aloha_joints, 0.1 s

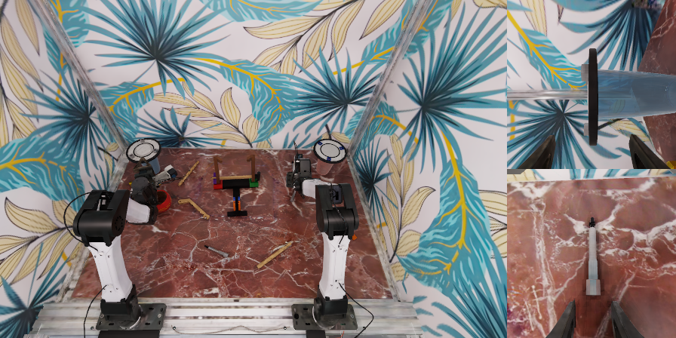R joints 4 127 79 2 5 4, 554 -275 22, 69 -2 -72, -3 -100 1, 36. L joints 1 120 48 73 -19 90, 517 367 146, 94 34 0, 0 0 -100, 69. Camera -110 -60 911, 63 -2 -78, 0 -100 2
[0.011, 2.088, 0.834, 1.267, -0.332, 1.570, 0.74, 0.073, 2.209, 1.373, 0.043, 0.080, 0.067, 0.39]

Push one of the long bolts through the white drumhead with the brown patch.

[0.021, 2.108, 0.879, 1.237, -0.323, 1.570, 0.75, 0.072, 2.257, 1.405, 0.103, 0.083, 0.074, 0.40]
